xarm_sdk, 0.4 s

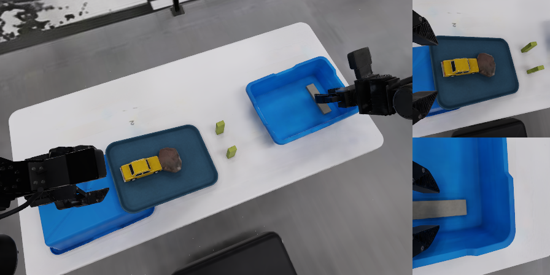R 509 -489 48, 52 0 -85, -2 -100 -1, 48. L 428 220 280, 18 -29 -94, -97 13 -22, 65. Camera 237 48 817, 33 -12 -94, -35 -94 0
right.set_servo_cartesian([509.4, -489.2, 47.9, -179.5, -31.6, -1.3])
right.set_gripper_position(390)
left.set_servo_cartesian([427.8, 220.4, 280.2, -166.6, -14.8, -101.3])
left.set_gripper_position(531)

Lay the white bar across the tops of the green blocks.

right.set_servo_cartesian([511.6, -488.6, 46.8, -179.4, -31.9, -1.4])
right.set_gripper_position(392)
left.set_servo_cartesian([427.8, 220.6, 280.2, -166.6, -14.8, -101.3])
left.set_gripper_position(535)
